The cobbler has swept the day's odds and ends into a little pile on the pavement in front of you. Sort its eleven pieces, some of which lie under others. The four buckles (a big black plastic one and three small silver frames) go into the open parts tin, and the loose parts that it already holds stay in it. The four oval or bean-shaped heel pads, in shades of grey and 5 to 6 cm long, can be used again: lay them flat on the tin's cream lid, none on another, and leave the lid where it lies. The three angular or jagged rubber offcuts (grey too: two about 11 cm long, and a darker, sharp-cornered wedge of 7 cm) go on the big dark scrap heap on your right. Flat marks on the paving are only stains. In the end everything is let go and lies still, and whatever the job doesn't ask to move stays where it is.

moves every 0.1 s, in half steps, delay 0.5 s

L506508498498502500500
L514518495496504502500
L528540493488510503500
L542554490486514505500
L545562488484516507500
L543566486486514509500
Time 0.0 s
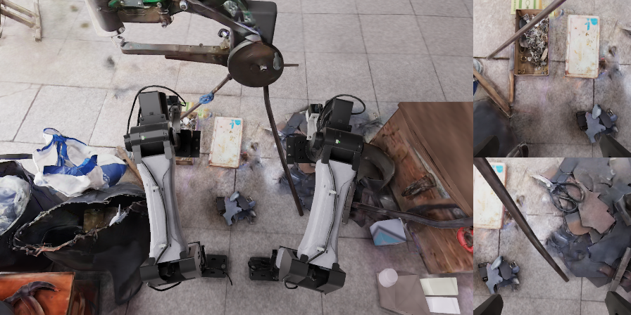C562 R557669338500590544600500500092 L468665341503587549600499497092

L537558488488514509500
L537556488490514508500
L538556490490514508500
L540562490488516509500
L542564490486516509500
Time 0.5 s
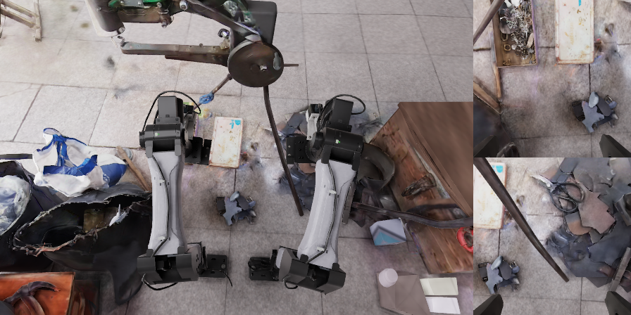C562 R557669338500590544600500500092 L476677339506593537599499487092

L544568492484516509500
L544572492482516509500
L546576492482514509500
L546574490482514509500
L548570490482514507500
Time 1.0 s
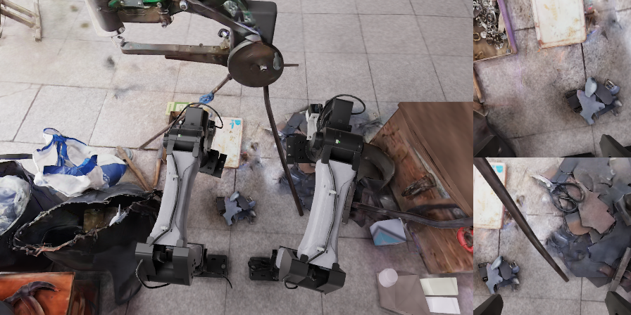C562 R557669338500590544600500500092 L485690336506597525597501474092

L548572490482514507500
L545570488484512507500
L543566486486512507500
L529548489490508504500
L522540491492504504500
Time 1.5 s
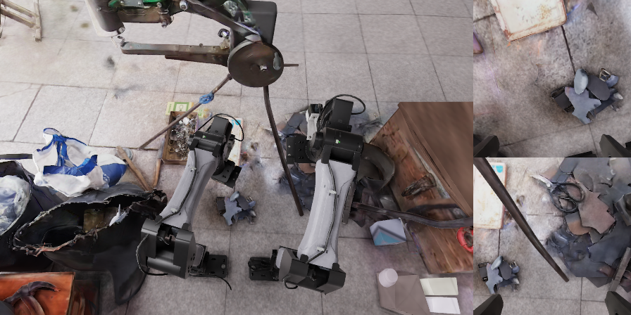C562 R557669338500590544600500500092 L495704333504599512592501461092

L516538491492502504500
L515538487492502504500
L511536487492502504500
L509530488492502504500
L505524488492502504500
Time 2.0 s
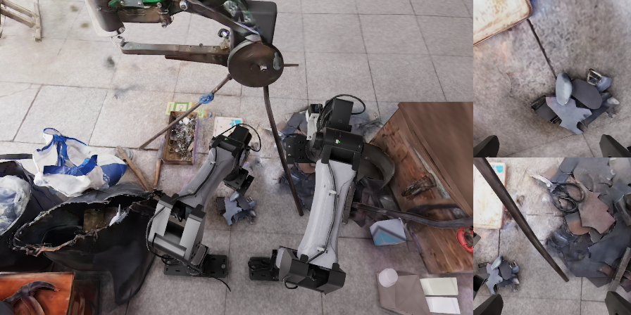C562 R557669338500590544600500500092 L504716332502600504588500452092

L503524488492500504500
L501526486492500504500
L499528486492500504500
L499526486494500504500
L499520486494500502500
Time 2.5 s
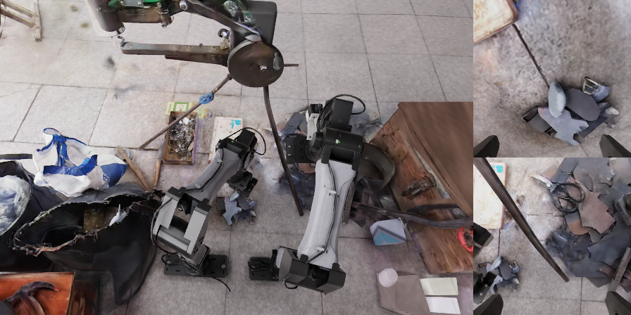C562 R557669338500590544600500500092 L507721332501600503587500450092

L497514486494500502500
L497510486494500502500
L497508486494500504500
L497508484492500504500
L495508484492500504500
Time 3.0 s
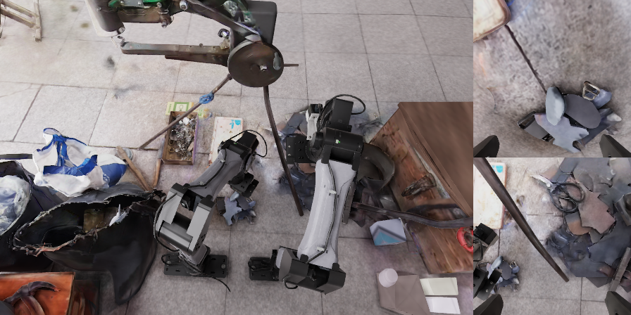C562 R557669338500590544600500500092 L508724332501600502587500450092

L495508486492500504500
L493506486494500502500
L495504488
L496502490
L498498494
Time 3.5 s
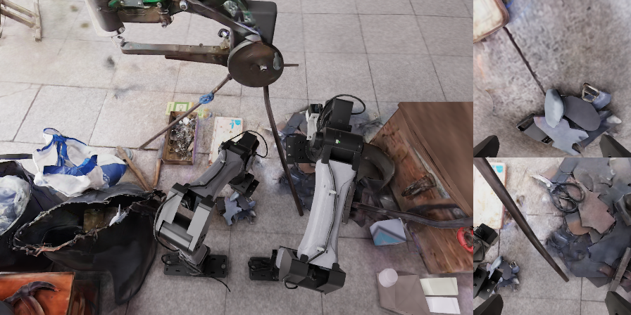C562 R557669338500590544600500500092 L508725332501600502586500450092

L498498494
L498498496
hold
hold
hold
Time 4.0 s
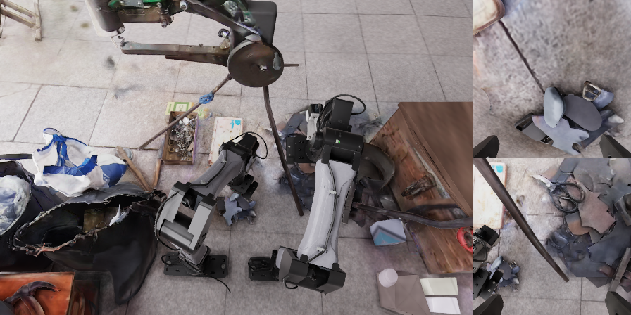C562 R557669338500590544600500500092 L508726331500600500586500450092

hold
L498500502496494492483
L496504504493490482483
L494512506487484471466
L492520508482480461475
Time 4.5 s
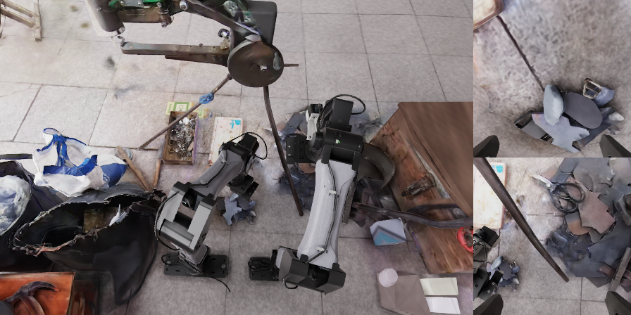C562 R557669338500590544600500500092 L508726330500600499586500450092

L506542506484486465479
L522562505489492469492
L532562506497500476495
L531554515505500482500
L527536523509502486500
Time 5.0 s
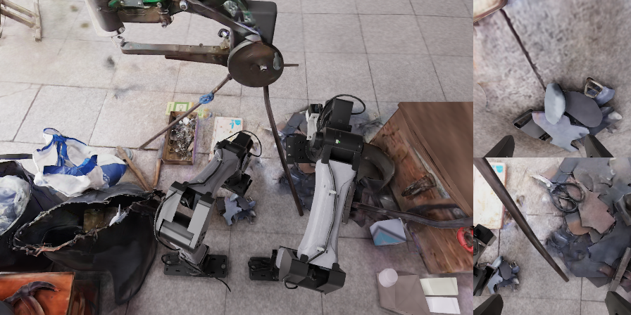C562 R557669338500590544600500500092 L506726330506600495590492456058

L525526523509502488500
L521518521508500490500
L519516517508500492500
L517512513506500492500
L515510511504500492500
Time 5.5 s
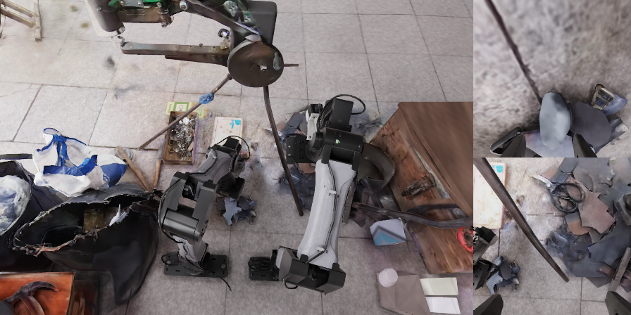C562 R557669338500590544600500500092 L506737328518598486591479463044

L512508509504500494500
L512508509502500494500
L512508509502500494500
L512506507502500494500
L510502508504500494500
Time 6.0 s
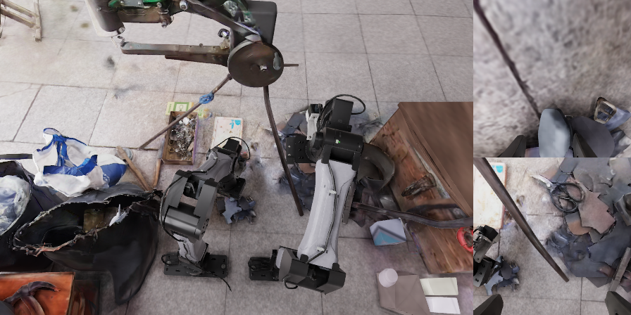C562 R557669338500590544600500500092 L507739329519598489590478463044

L508502506
L504500502500500498460
L500500500500500500460
L496500500500500502472
L496500500500500502472
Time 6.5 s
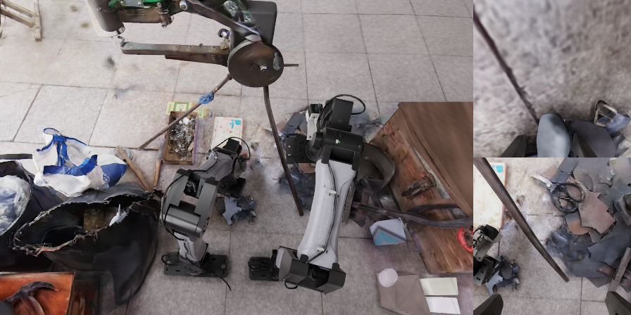C562 R557669338500590544600500500092 L508740330521597489590477463044

L496500500500500502472
L496492500
L496482500
L496466500
L496450500
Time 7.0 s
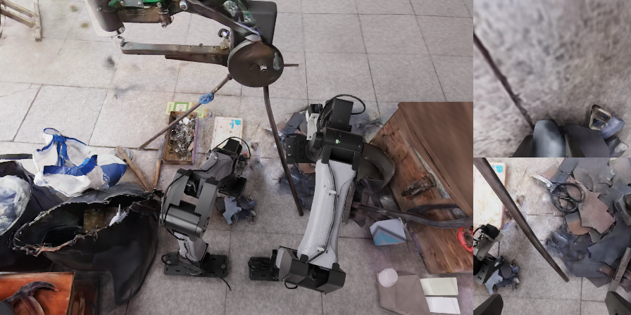C562 R557669338500590544600500500092 L509740330523597490589475462029

L496426500
L498408502
L496410500
L496422496
L494446490
L494460490
L494466494
L496468498
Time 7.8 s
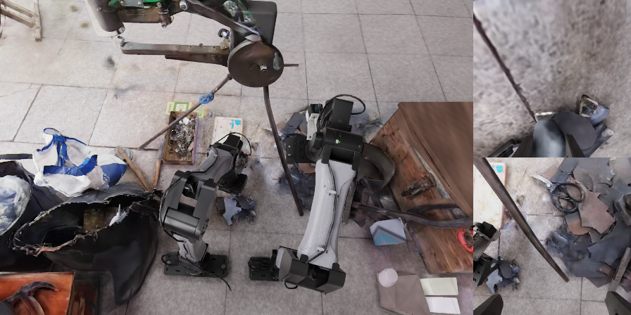C562 R557669338500590544600500500092 L509733331523597490589475463029

L496468502
L498472504
L496482502
L496494500
L496502498
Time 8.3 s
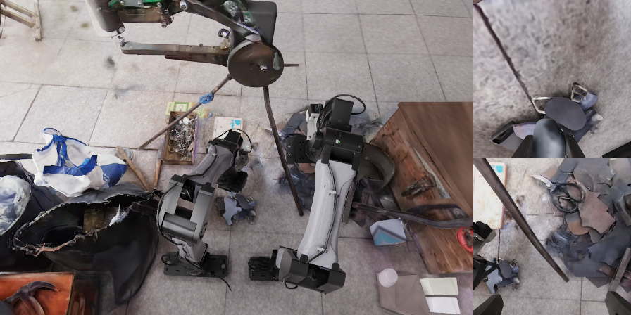C562 R557669338500590544600500500092 L509729330522597488590475463029

hold
hold
hold
L499500514502500502490
L499498524504498502490
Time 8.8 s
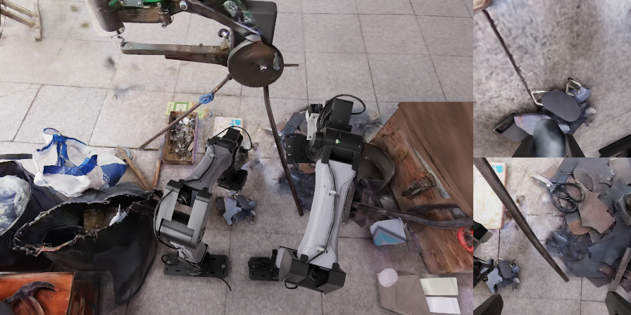C562 R557669338500590544600500500092 L509725330523597490589475463029

L500498552510496506490
L499504572512494507490
L496518590514492509490
L493530598518488509490
L489536601522488509490
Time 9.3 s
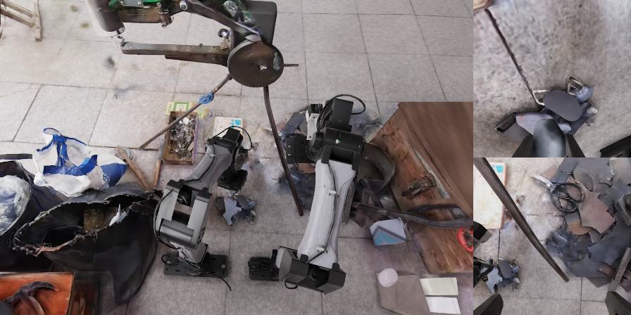C562 R557669338500590544600500500092 L509724331522597490590476462029

L489538607526486509490
L491538615530486509490
L492540621533486510490
L492532625533486510490
L492524629533486510490
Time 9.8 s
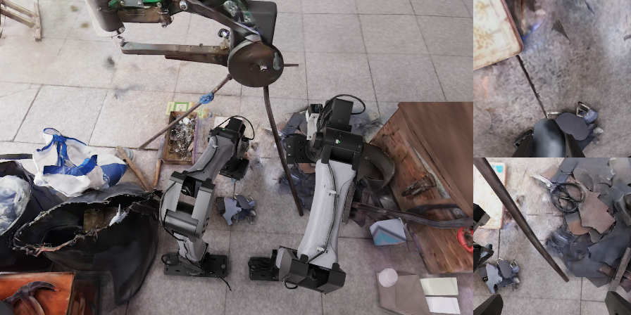C562 R557669338500590544600500500092 L509724343518598499591483462029

L490518629530486509490
L490514627528486509490
L492514625525486511490
L492512623523486511490
L494516620521486511490
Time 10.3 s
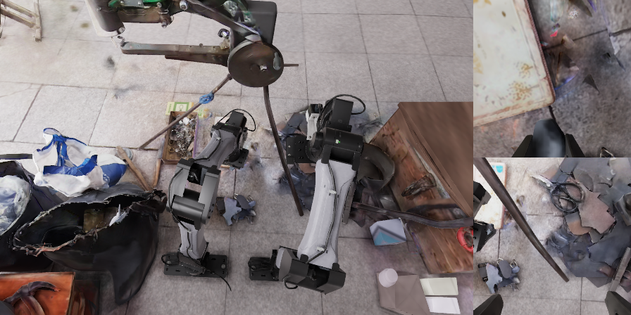C562 R557669338500590544600500500092 L508729359512598513594494466029

L491520613519486511490
L489524603516486509490
L487526575510488508490
L485534561508488508490
L486542551506490506490
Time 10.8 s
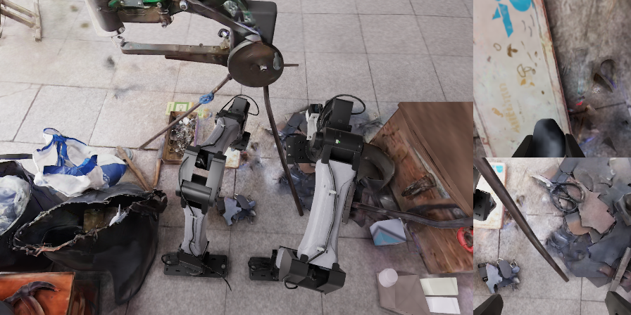C562 R557669338500590544600500500092 L508728379505596527595503470029

L488548547504490506490
L488548545504490506490
L488542543506492504490
L488534537506492504490
L489534531506494502490
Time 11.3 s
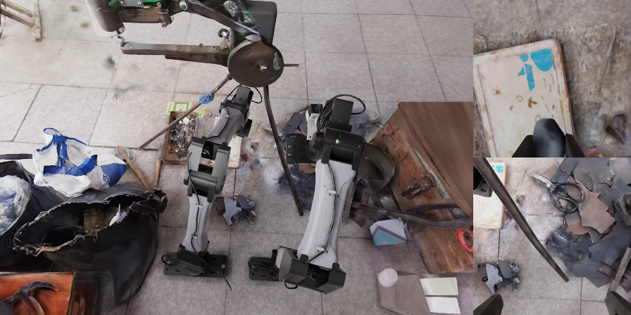C562 R557669338500590544600500500092 L508728394500594535596510475029

L491536530506494502490
L491542530506494502490
L491546530506494502490
L491540530506494500490
L491534528508494500490
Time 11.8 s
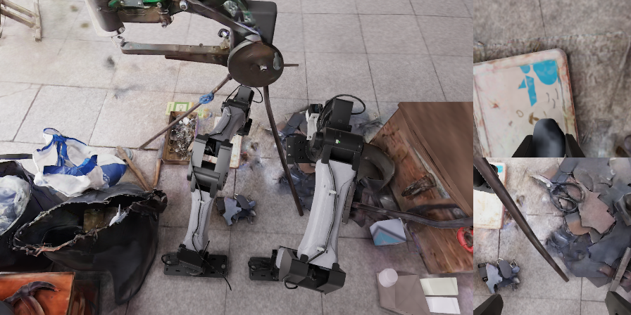C562 R557669338500590544600500500092 L508732397497594535596512476029

L491528528508494500514
L491526528506494500509
L491528524506494500507
L491526524506494500500
L491528524506494500500
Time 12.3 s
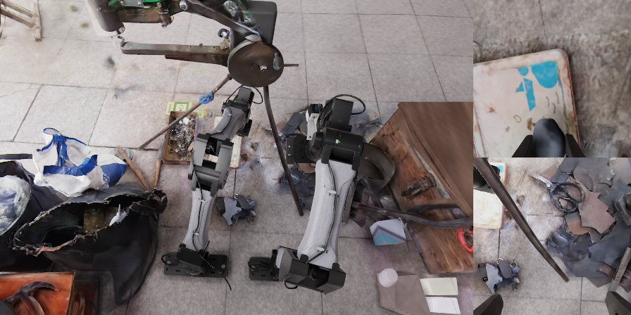C562 R557669338500590544600500500092 L508734397496594534596512476029

L491528524506494500500
L493526520504494500500
L495518514
L498506510
L498500506
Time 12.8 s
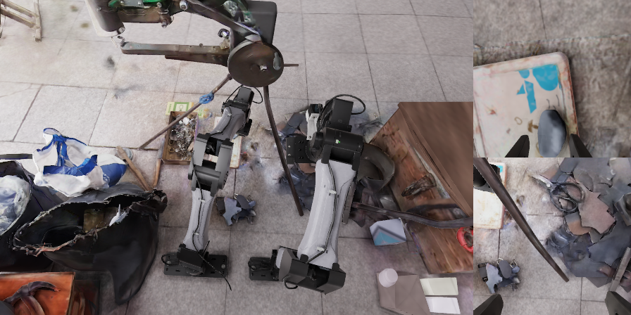C562 R557669338500590544600500500092 L508734398497594535596512477038

hold
hold
hold
R492506496 L500488496
R486514491496498498500 L498476494
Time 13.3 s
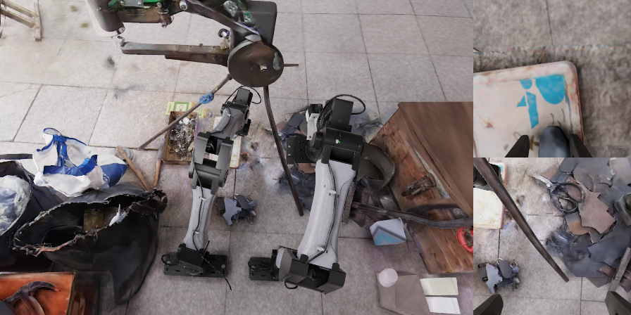C562 R557669338500590544600500500092 L507737401496593537597512480038

R471530481494496498500 L489456474
R457540472492494496500 L480440453
R467528476 L482442449
R469528477498500496500 L473434431498502502508
R469534477496500494500 L468436421500502502508
R459548472492498494500 L461442404498502502506
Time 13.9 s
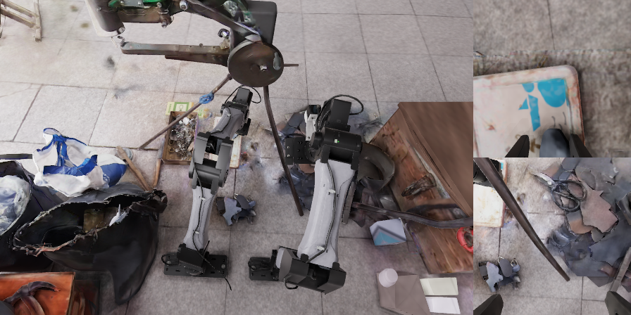C562 R556670338499591542600501502092 L507737401496593538597513480038

R471532479496500494500 L471448431
R473534479496502494500 L471448437504504500514
R469538477496500494500 L469454431502506500514
R459552470492498494500 L460460412500506500508
R473538479494500496500 L471458435502506498500
